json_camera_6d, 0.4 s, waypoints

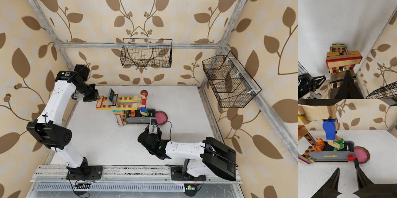R 20 177 794, -4 -47 88, 100 0 4, 40. L -317 -5 764, 19 38 91, -14 -90 40, 0. Camera 867, 0 -63 -78
{"right": {"position": [0.020, 0.177, 0.794], "rotation": [0.015, -0.884, -0.468, 0.999, -0.004, 0.039], "gripper": 0.040}, "left": {"position": [-0.317, -0.005, 0.764], "rotation": [-0.972, 0.201, 0.122, -0.136, -0.904, 0.404], "gripper": 0.000}}

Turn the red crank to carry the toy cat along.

{"right": {"position": [0.052, 0.195, 0.826], "rotation": [-0.012, -0.928, -0.373, 1.000, -0.015, 0.007], "gripper": 0.041}, "left": {"position": [-0.317, -0.005, 0.764], "rotation": [-0.973, 0.195, 0.124, -0.130, -0.905, 0.405], "gripper": 0.000}}
